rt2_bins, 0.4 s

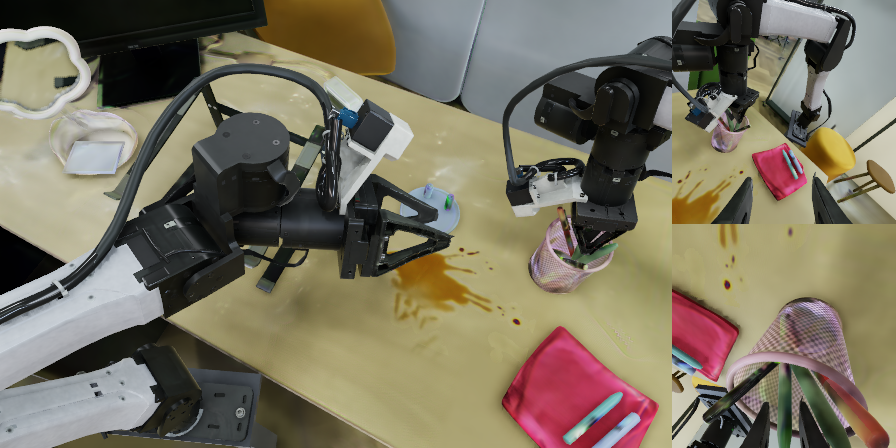R 248 -143 106, -28 -10 -96, 95 -20 -25, 19. L 153 93 290, 9 -98 -17, -87 -16 47, 41. Camera -75 148 695, 48 8 -87, 9 -100 -4

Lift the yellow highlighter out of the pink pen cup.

0 125 123 121 122 131 130 199 128 128 128 128 128 128 140
